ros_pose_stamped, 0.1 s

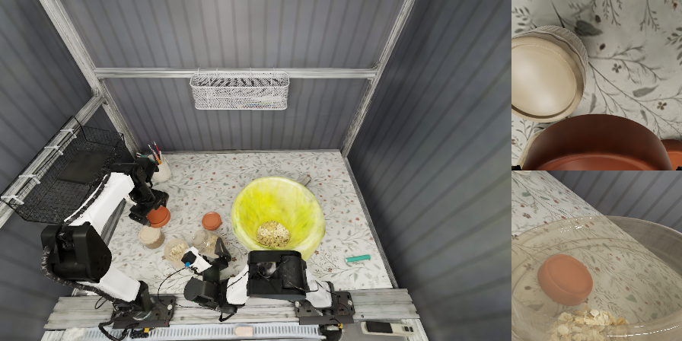R 178 87 100, 98 14 -10, 17 -80 58, 84. L 283 297 153, -1 0 -100, 91 -42 -1, 84. Camera -130 -71 883, 65 -1 -76, -2 -100 0
right_pose: {position: {x: 0.1783, y: 0.0869, z: 0.1001}, orientation: {x: 0.688, y: 0.276, z: 0.652, w: 0.158}}
right_gripper: {position: 0.0844}
left_pose: {position: {x: 0.2828, y: 0.2975, z: 0.1528}, orientation: {x: -0.843, y: -0.539, z: 0.002, w: 0.002}}
left_gripper: {position: 0.0840}

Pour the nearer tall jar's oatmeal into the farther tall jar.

right_pose: {position: {x: 0.1795, y: 0.0951, z: 0.1454}, orientation: {x: 0.645, y: 0.364, z: 0.628, w: 0.238}}
right_gripper: {position: 0.0707}
left_pose: {position: {x: 0.2829, y: 0.2975, z: 0.1528}, orientation: {x: -0.843, y: -0.539, z: 0.002, w: 0.002}}
left_gripper: {position: 0.0704}
